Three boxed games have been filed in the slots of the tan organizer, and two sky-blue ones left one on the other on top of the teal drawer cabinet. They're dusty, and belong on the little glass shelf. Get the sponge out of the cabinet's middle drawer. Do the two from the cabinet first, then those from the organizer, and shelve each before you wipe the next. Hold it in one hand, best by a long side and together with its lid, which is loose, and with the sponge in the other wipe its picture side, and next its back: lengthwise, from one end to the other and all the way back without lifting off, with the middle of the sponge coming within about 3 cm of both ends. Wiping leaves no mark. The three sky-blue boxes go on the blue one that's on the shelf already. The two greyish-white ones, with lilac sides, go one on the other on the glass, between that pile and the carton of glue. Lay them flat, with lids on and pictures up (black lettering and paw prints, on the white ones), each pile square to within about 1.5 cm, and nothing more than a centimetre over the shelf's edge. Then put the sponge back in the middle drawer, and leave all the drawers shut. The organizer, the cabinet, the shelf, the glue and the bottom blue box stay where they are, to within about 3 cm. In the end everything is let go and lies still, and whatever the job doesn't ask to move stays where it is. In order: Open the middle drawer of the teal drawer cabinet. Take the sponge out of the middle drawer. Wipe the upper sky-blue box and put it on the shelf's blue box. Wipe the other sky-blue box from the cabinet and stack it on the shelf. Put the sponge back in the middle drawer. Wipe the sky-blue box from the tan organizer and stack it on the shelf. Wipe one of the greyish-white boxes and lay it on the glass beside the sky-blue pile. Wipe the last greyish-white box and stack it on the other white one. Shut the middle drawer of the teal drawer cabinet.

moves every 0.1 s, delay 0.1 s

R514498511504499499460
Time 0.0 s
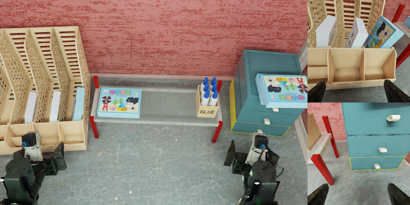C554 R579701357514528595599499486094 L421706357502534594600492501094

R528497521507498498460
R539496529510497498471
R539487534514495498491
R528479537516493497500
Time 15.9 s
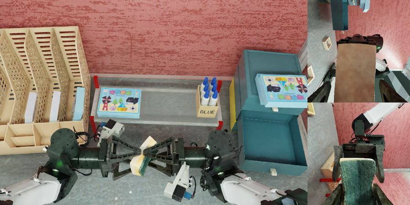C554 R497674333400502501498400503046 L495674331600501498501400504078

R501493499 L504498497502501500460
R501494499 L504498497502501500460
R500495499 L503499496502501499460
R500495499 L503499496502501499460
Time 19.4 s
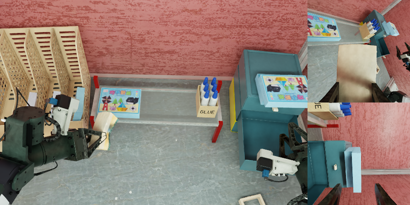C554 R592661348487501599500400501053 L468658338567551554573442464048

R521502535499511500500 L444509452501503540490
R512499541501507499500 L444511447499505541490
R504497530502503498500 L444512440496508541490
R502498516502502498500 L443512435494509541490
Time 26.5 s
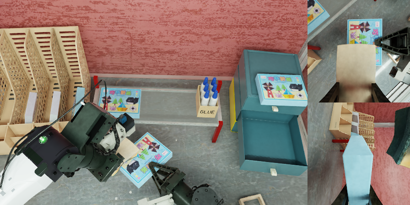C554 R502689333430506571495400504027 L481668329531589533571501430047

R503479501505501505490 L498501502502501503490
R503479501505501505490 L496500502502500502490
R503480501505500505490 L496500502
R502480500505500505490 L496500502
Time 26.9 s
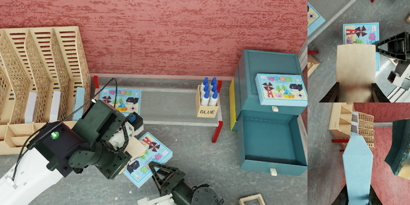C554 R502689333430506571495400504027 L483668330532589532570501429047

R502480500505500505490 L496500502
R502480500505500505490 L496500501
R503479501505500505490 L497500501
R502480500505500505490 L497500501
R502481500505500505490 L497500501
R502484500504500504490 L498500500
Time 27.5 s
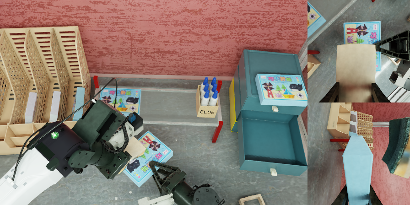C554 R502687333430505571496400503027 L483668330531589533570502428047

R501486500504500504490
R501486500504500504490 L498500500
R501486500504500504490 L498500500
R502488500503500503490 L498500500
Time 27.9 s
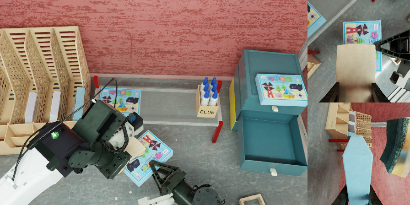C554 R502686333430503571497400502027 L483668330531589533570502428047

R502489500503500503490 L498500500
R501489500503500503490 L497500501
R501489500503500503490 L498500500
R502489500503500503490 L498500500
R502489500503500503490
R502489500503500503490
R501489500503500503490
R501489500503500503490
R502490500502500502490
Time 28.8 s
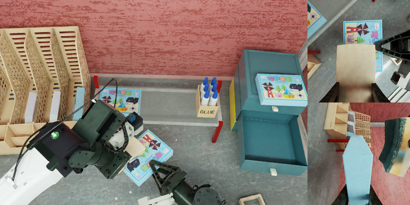C554 R502686333430502571498400501027 L483668330530589533570503428047

R502491500
R501492500
R501494500
R501495500
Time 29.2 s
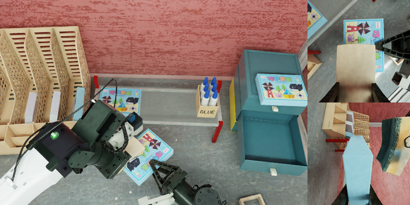C554 R502685333430501571499400500027 L482668330530589534570503429047

R501495500
R501495500
R502492501502500502490 L499512498
R504489502503500503490 L497524496500499500490
R504490503502500503490 L497531496498499498490
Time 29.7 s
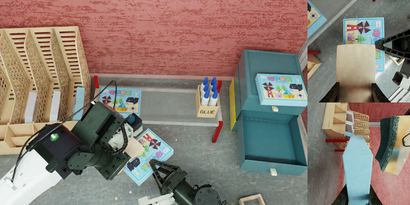C554 R502685334430501571499400500027 L482671329530589533570503429047

R503490502502500503490 L500530500497498496490
R501491501502499503490 L504526504496498494490
R501490501502499503490 L503529504493498495490
R499487498503499504490 L514525512492499497490
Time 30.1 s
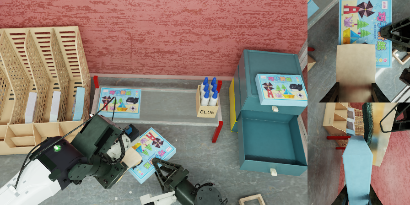C554 R504686335431503573497400502027 L481679328531589532570501429047

R496484495504499505490 L525520520492500500490
R495481494505499505490 L532517527492500501490
R493479492506498506490 L534516529492500502490
R491478490507497506490 L531517526492500502490
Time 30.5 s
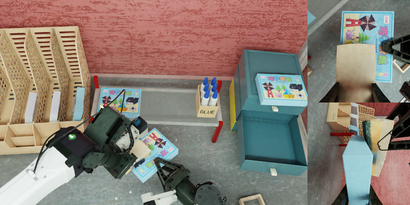C554 R505688336434506575495400504027 L487682336533589531570499429047

R490478488507496507490 L532516525493500502490
R489477487507496507490 L532518523492500502490
R492478489507497507490 L532519521492501503490
R493478490507497507490 L521519511492500503490
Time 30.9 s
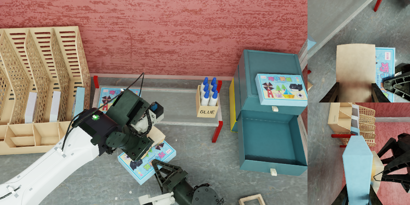C554 R504689335434507575495400505027 L498681347534589531569498428047

R494478490507497506490 L511520501491500503490
R496479493507497506490 L492513484493498502490
R498479495507496506490 L482505476496497501490
R500479497507496506490 L473506469496496501490
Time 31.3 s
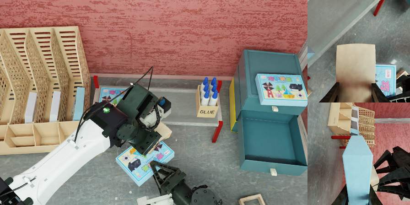C554 R502688334433507574495400504027 L501682350534589531569498428047

R502478500507497506490 L468506466496496503490
R505479503506500506490 L468509469495496503490
R507479506506501506490 L468513470494495504490
R506480505506501506490 L469514470494495504490
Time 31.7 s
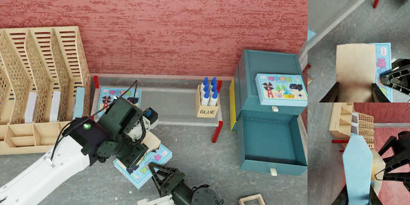C554 R501688333429506570495400504027 L492681340534588532570498429047

R506480506506501506490 L469514470494495504490
R506480507506501506490 L467515468493495504490
R506480507506501506490 L466516468493495504490
R506481507506501506490 L474515477493496504490
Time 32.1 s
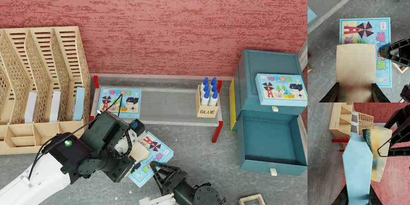C554 R503688334429506570495400504027 L484681332534588533572499430047

R505482507506501506490 L483513486493497504490
R502489503504502505490 L491483490498499503490
R500498498503502503490 L493453489502502502490
R499495497486502519490 L494431489506503500490
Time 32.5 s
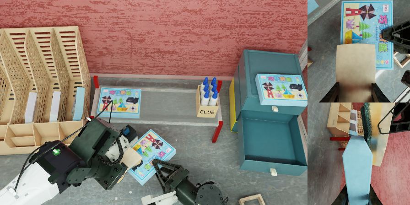C554 R504687335430504571497400503027 L480680328533588533572499431047

R499496496468502534490 L496420491509503497490
R498498496454500547490 L496443490506503499490
R498497496447500554490 L495467492501502502490
R500497498444500557490 L495491493497502504490
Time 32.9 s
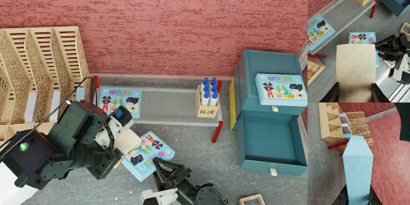C554 R504685335430501572526407527026 L480655328539581543571503430047

R500497498442500558490 L497501495496501504490
R501499499442499558490 L499505497496501503490
R500501499441499559490 L500504498496501502490
R500502499440498559490 L501502499497501501490
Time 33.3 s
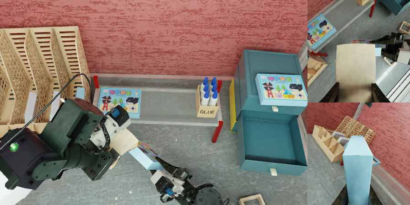C554 R504684335431500572566458563026 L479653326538582542570504429047

R500502499440498559490 L502500499
R500502499440498559490 L502499499
R500502498440498559490 L502498499
R499501499441498559490 L502498499
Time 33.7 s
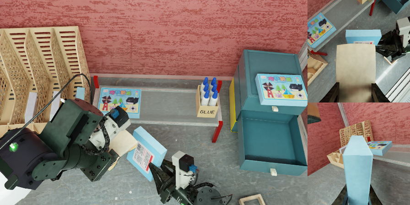C554 R504685335431500572567535565026 L478653325538583542570504429047

R499500499442497558490 L502498499498502499490
R498498499443497558490 L503506501496501501490
R498497499443496558490 L504514503495501503490
R498497499459497543490 L506521506494501505490
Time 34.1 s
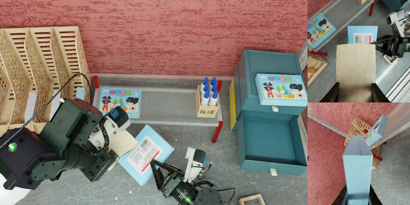C554 R503686334431500572530591529026 L478653325538583541570504429047

R498498499474498527490 L507528509493500506490
R498498499487498514490 L509533511492500507490
R498498499494499507490 L511536512492500507490
R498498499497499504490 L510526511494500505490
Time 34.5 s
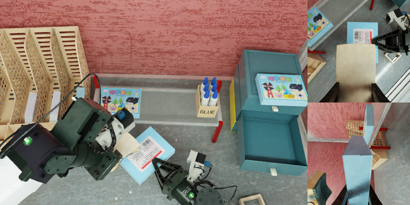C554 R503686334431499572502600503026 L480659327534587537569504428047

R498498499499499502490 L507518508496500504490
R499498500 L504509505
R499498499 L503505504
R498498499 L503505503
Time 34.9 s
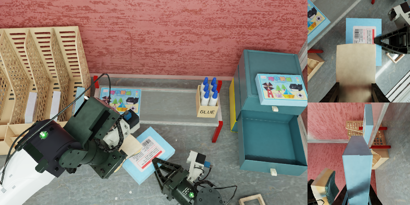C554 R503686334431499572500600501026 L481663329531589534569504428047

R498498499 L503505503
R498498499 L503505503
R499498500 L503505503
R499498500 L503505503
R498498499 L503505503
R498498499 L502503503
R498498499 L501499502
R498498499 L501497501
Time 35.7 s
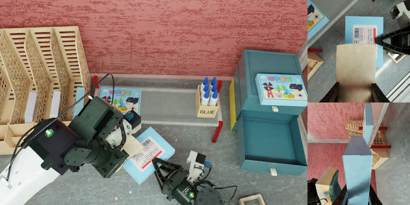C554 R503686334431499572500600501026 L481665329529590533569504428047

R498498499 L501497501
R499498500 L501497501
R498498499 L501497501
R498498499 L501497501
R498498499 L501498501
R499498499
R499498499
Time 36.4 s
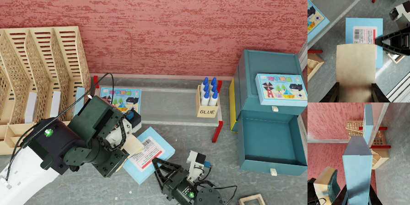C554 R503686334431499572500600501026 L481664329530589533569504428047

R499498500
R499498500
R499498499
R498498499
R499498499
R500497500500499501490 L498515499
R501497501 L498529499500500499490
R501497501 L497541499499500498490
R501497501 L499539499498501496490
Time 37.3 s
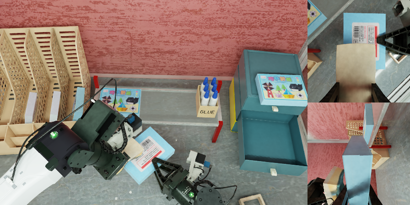C554 R503685334430499572500600501026 L481671329528591531569503428047

R501497502 L501529502499501493490
R501492502502499503490 L500529500496500493490
R498488499503499504490 L511523509495500496490
R496485497504499505490 L523517518495501498490
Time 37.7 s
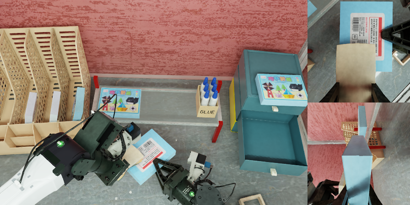C554 R504689335431505572503600497026 L482680330532590530569500428047

R495482495505499506490 L530515524494501500490
R493480493506498506490 L531515525494501501490
R491479491507497507490 L529515522494500502490
R491478490507497507490 L528515519494501502490
